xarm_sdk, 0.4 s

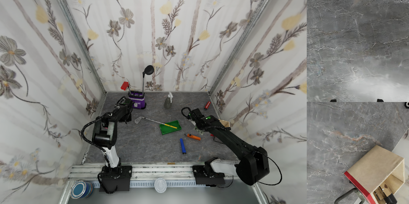R 264 -299 153, 38 -45 -81, 62 -52 59, 53. L 359 306 67, 15 28 -95, 17 -95 -25, 35. Camera -112 73 897, 63 -2 -78, -1 -100 1
right.set_servo_cartesian([263.9, -299.1, 153.4, 144.0, 4.7, 46.3])
right.set_gripper_position(462)
left.set_servo_cartesian([358.9, 306.2, 67.0, -165.0, -10.8, 7.2])
left.set_gripper_position(307)

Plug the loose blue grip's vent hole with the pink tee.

right.set_servo_cartesian([232.9, -243.7, 134.8, 143.7, -9.4, 37.9])
right.set_gripper_position(453)
left.set_servo_cartesian([350.4, 333.3, 77.6, -164.6, -21.2, 21.7])
left.set_gripper_position(314)
